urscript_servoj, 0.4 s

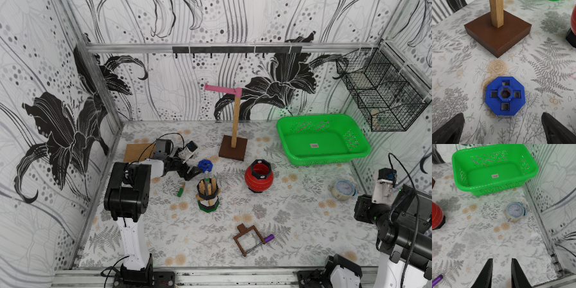R joints -31 35 63 -71 -11 -11, 160 -362 282, 72 -20 -67, -26 -97 1, 23. L joints -5 115 64 0 42 38, 447 159 59, 41 -70 -59, -86 -50 -1, 85. Camera -143 68 919, 63 0 -78, -1 -100 0
servoj([-0.5402, 0.6188, 1.1076, -1.2436, -0.1988, -0.1872]) # right
rq_move(192) # right
servoj([-0.0908, 2.0083, 1.1185, -0.0007, 0.7404, 0.6692]) # left
rq_move(16) # left

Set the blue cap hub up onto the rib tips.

rq_move(191) # right
servoj([-0.1488, 2.1220, 1.1563, 0.1118, 0.7035, 0.6096]) # left
rq_move(19) # left
